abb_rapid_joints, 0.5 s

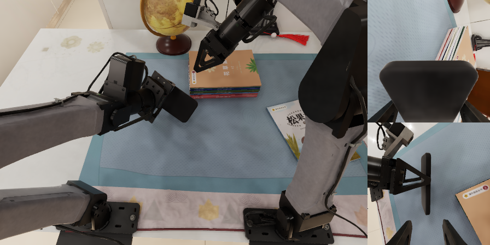R joints 16 115 111 -82 -38 -44, 348 -16 184, -13 61 -78, 85 -34 -40, 42. L joints -22 74 32 2 8 -72, 322 87 85, 65 -39 -65, 44 -51 74, 81. Camera -43 0 545, 51 5 -86, 5 -100 -3
T_ROB_R: MoveAbsJ [16.4,114.5,111.3,-82.5,-37.7,-43.9], vmax, fine, tool0;
T_ROB_R: g_MoveTo 42.4;
T_ROB_L: MoveAbsJ [-21.5,73.7,31.9,1.6,7.6,-72.0], vmax, fine, tool0;
T_ROB_L: g_MoveTo 80.5;

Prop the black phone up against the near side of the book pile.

T_ROB_R: MoveAbsJ [16.9,115.2,110.6,-83.2,-40.0,-44.5], vmax, fine, tool0;
T_ROB_R: g_MoveTo 41.8;
T_ROB_L: MoveAbsJ [-22.7,69.2,31.2,8.2,7.9,-74.0], vmax, fine, tool0;
T_ROB_L: g_MoveTo 40.0;
